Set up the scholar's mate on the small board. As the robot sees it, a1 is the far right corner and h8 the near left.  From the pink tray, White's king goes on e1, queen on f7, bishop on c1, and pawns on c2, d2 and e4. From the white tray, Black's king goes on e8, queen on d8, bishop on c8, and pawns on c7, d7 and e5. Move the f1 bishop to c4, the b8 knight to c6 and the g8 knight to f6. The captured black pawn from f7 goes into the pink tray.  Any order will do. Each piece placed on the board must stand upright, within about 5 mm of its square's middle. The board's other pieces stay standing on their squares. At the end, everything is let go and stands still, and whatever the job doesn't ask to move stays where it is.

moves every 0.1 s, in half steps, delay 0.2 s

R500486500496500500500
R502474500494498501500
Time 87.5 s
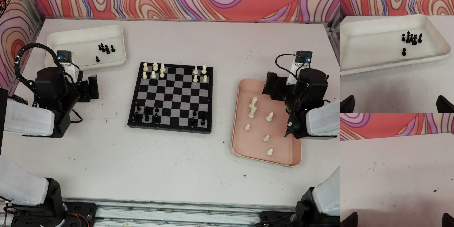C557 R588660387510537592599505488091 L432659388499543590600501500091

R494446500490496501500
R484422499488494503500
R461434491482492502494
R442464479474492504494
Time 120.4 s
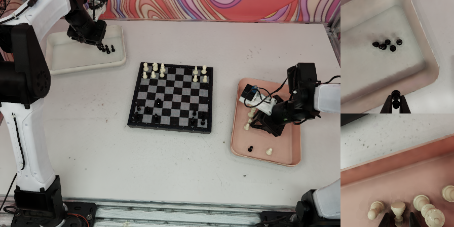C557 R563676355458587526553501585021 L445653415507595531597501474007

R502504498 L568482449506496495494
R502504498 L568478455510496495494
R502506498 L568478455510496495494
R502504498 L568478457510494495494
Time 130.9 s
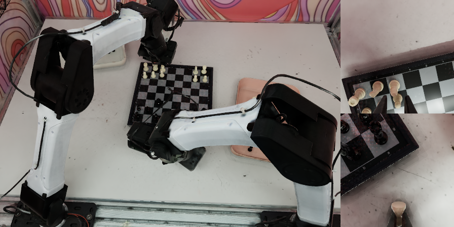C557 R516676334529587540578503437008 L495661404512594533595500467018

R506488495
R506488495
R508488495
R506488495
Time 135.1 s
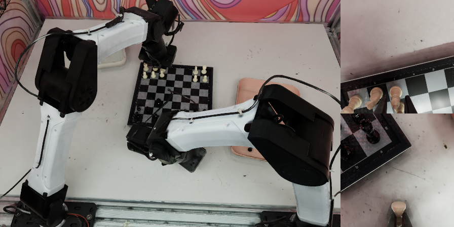C557 R517676333531587539577501436008 L495666405510594531595500467014

hold
L500484500
L500472500504500498500
L498452498506500495492
L498434498511500493492
L505408490513500491492
L509388485517502489492
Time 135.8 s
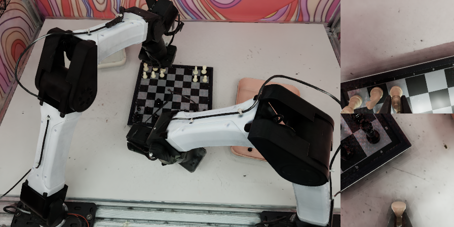C557 R517676333531587539577501436008 L495666405510594531595500467009

L525392468513502489492
L534408451509502493492
L548438432504502494492
L557458420500502496492
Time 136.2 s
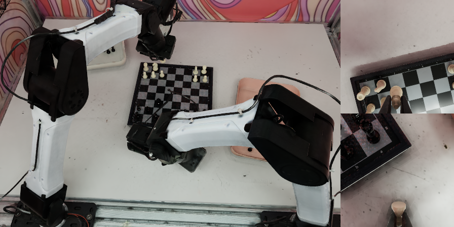C557 R517676333531587539577501436008 L496654404514592538594499467009

L555474418500500494492
L550480426502498494492
L545496436502498494492
L546502448504496494492
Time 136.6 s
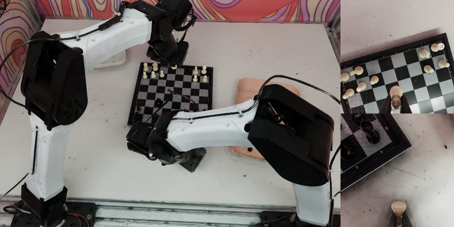C557 R517676333531587539577501436008 L505652393516592536593498463009

L533496469505496492492
L526500482502496494492
L519504492502496496492
L519514492500496498492
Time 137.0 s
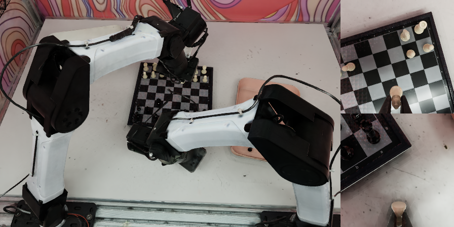C557 R517676333531587539577501436008 L510656384515593534592499462009

L517520489
L515530489496498502492
L511534489496498504492
L509532493496498504492
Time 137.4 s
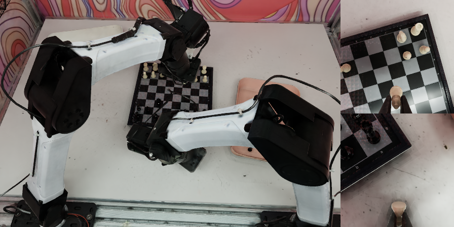C557 R517676333531587539577501436008 L512657384516592535593498463009

L509526493
L511522493496498502492
L511522493
L511520493
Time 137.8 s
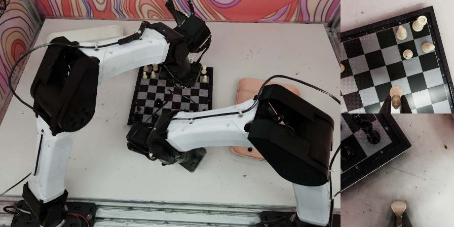C557 R517676333531587539577501436008 L512661384514593533593499463009

L511512493
L511504493
L511502493
L511502493
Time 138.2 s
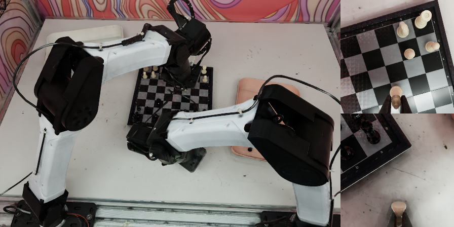C557 R517676333531587539577501436008 L512664384513594532593500463009

L511502493
L509502493
L504502496
hold
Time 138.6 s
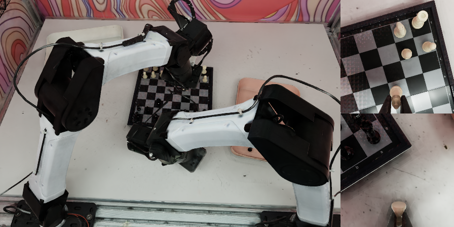C557 R517676333531587539577501436008 L513664383513594532593499463009

hold
hold
L500508500500500502492
L502512498498500504492
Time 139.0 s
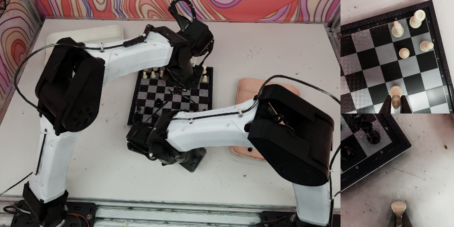C557 R517676333531587539577501436008 L513664383513594532593499464009

L500514500
L502512500
hold
hold
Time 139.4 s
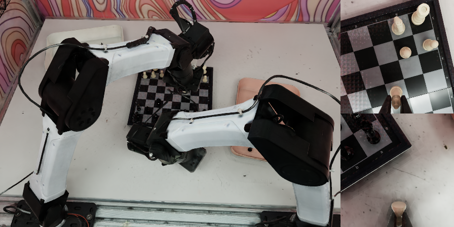C557 R517676333531587539577501436008 L513666382512594531593500464009

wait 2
R500502498498502500517 L502500500500500500514
R500502498498502500517 L502500500500500500510
R498502498498502500512 L500500500500500500508
R492500501 L500494500
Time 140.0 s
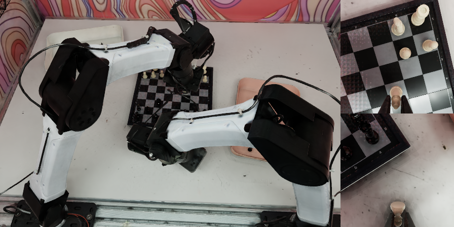C557 R517676333532587538577499436017 L513667383512594531593500464015

R492490501501502506500 L502478500502500496500
R492480501501500508500 L502466500504500494500
R492462501503500510500 L500446500507500493500
R492444501505502514500 L500426500511502489500
R492440503502488518500 L498400504513500487500
R493438507502474518500 L492380505515498485500
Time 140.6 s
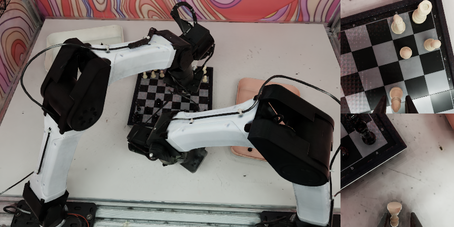C557 R518676332533587537577499436024 L513667382512595531593500464019

R493444509499460516500 L468398519513492489500
R487452513499452514500 L445424536511486491500
R485456517497448514500 L426450544508480495500
R483458517497446512500 L411464553506476497500
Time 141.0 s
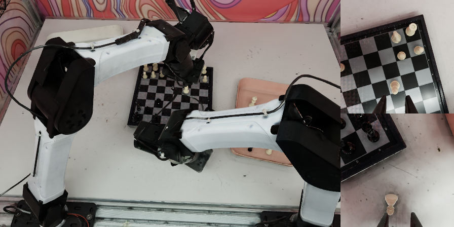C557 R518672331523590538584501446024 L514656384517592536593497464019

R479456516495446512500 L409472551506476497500
R477456516495444512500 L416472547508478497500
R479456514495444510500 L420470548510478495500
R481456512495442510500 L422468550513478493500
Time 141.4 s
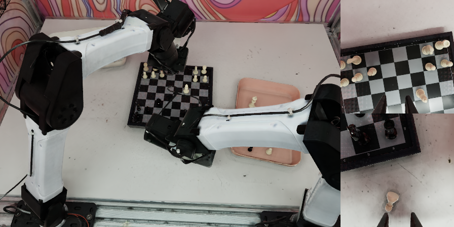C557 R519671331514592536593499464024 L503654391513591539597497474019

R481454512495442510500 L421466552513478493500
R481454512495442510500 L421466554513478493500
R481454512497442508500 L421466554514478495500
R481456510497442508500 L423468554514478495500
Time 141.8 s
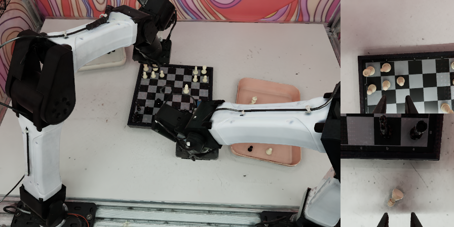C557 R519670331504596529600498493024 L490654399508590542599497487019

R483456511498442506500 L423470554514478495500
R483454511496444506500 L423472554512478495500
R483452511498444506500 L421474556512478495500
R483448511498442504500 L423476558514478497500
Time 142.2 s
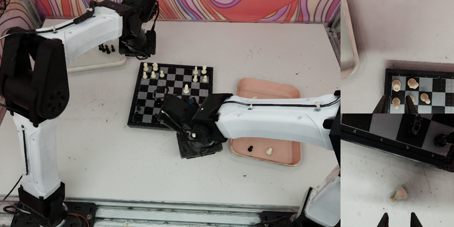C557 R519670331498598522598498520024 L479653407504589546600496498019

R483446513498442504500 L425478560514478497500
R485448513498442502500 L427486562512478497500
R487452513498444500500 L425498562510478499500
R489458509498442498500 L425504562510478499500
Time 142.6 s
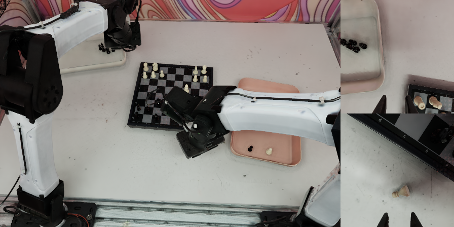C557 R518668332495599515589498545024 L467651415499587550599495509019

R491462507497442494500 L425512558508478501500
R493464507497444494500 L427516558508476501500
R495464508499444492500 L433528553504476502500
R497464508499444492500 L440538547502476502500
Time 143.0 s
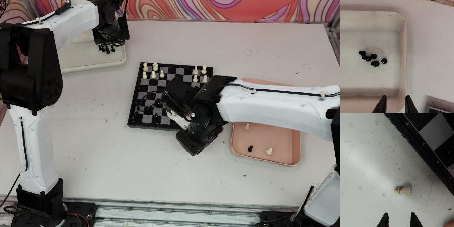C557 R518665332495599509574498567024 L456654423493586551598496520019

R497466508500458496500 L459526533502484502500
R497468508500458496500 L470530522500488502500
R499468508500460494500 L477528516500490502500
R495468508502466496500 L481520516502492500500
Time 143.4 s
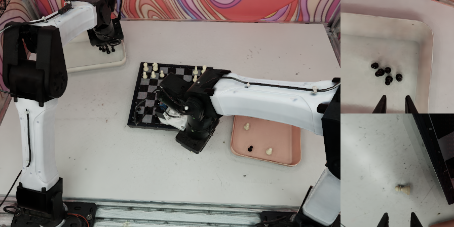C557 R517664333499600505556496583024 L449662428487587548596498529019

R495466510502462494500 L481510512502494500500
R499466508505456492500 L483498511504494500500
R499466512505450490500 L483490511506496500500
R503468514507446489500 L485490511506496500500
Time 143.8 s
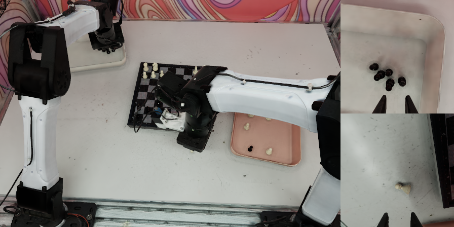C557 R517663333502600503540497592024 L449666429486588546595499531019

R505472514507444487500 L485490511504496500500
R505474514507444485500 L485490509
R505476512509444483500 L487492509
R503476512509442483500 L490496505
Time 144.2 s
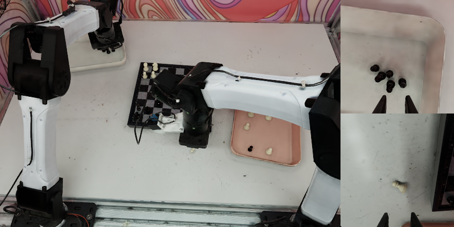C557 R518663334506600504520495598024 L448666429485587547595499532019

R503476510511442485500 L496500502
R501476512511442485500
R501476512513444483500
R501480512513444483500
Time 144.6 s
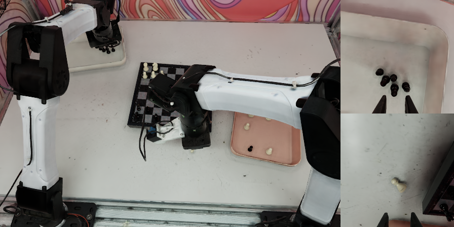C557 R518664335513599507490494599024 L446665430484587548594499533019

R501482512513444483500
R501482512513444483500
R503486512515442483500
R501486512517442483500
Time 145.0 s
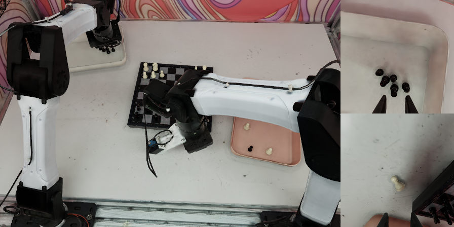C557 R518664335518597514464493593024 L446665430484587548594499533019

R499484514517442485500
R495478516519444490500
R495478518517454493500
R493478517516464495500
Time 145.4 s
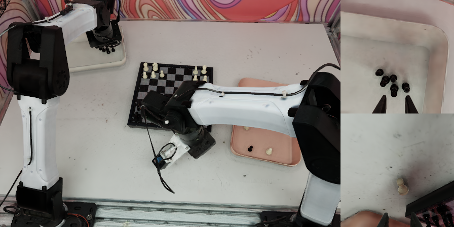C557 R519667335522595522440495580024 L446665430484587548594499533019

R491474517516472497500
R489470515514480501500
R491468513512486503500
R493466511512490503500
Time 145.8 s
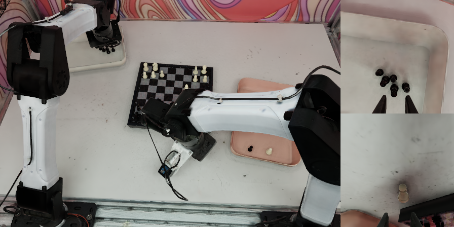C557 R519669335522594528427497569024 L446665430484587548594499533019

R495466512512494503500
R495464510510496503500
R495464510510496503500
R495466508510496505500
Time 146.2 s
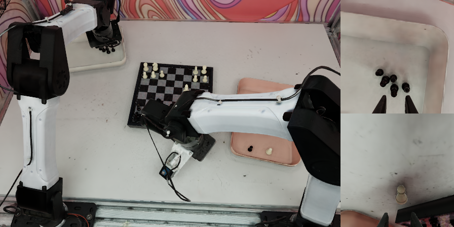C557 R519670336522593529425497566024 L446665430484587548594499533019

R496472506508498503500
R498482504
R500494502
hold
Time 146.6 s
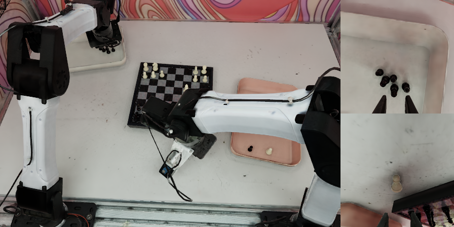C557 R518665337519592534424492564024 L446665430484587548594499533019

hold
hold
hold
hold
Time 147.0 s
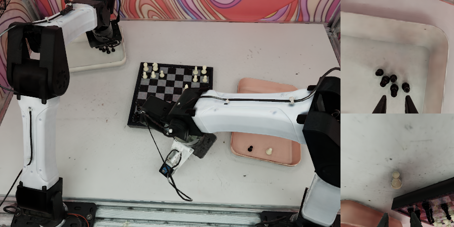C557 R518665337520592534424492564024 L446665430484587548594499533019

R495504494 L498506500500500500493
R491504485 L494514500498500500493
R489508483 L496522500
R491514483498502498500 L496530500496500500500
R497526492496502496500 L496528500
R500536496495502494500 L496524502
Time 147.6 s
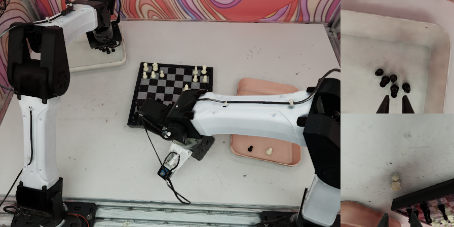C557 R517664335519592535423492563024 L446666430484587547594499533013

R502544496495502492500 L496514504
R500544498495502494500 L498508504
R498542498494502496500 L496508502
R500538498496502496500 L496508502
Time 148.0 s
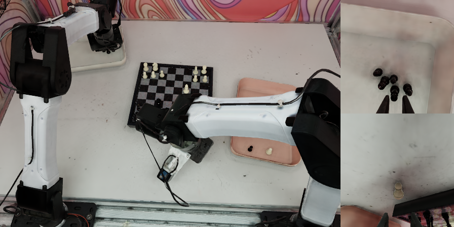C557 R517668334522592533423496563024 L446669430484588545594500533013

R500536498496500496500 L496508502
R500536498496500496500 L496508500
R502536496494500496500 L496508500
R504536496494500496500 L498508498
